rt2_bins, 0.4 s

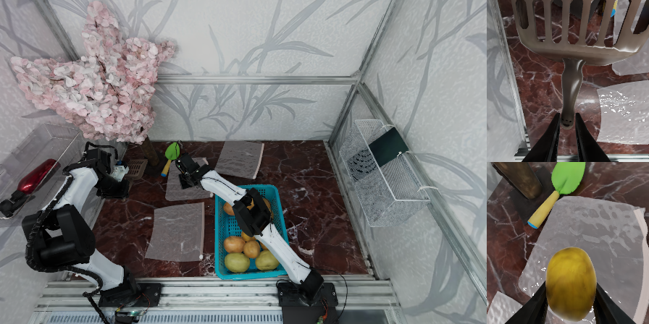R 453 168 54, 46 40 -79, 46 -87 -18, 52. L 331 397 124, 21 1 -98, -2 -100 -1, 20. Camera -121 -78 894, 63 -1 -78, 0 -100 1

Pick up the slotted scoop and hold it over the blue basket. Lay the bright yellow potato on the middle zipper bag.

0 128 128 112 128 128 128 128 128 128 128 128 128 128 217
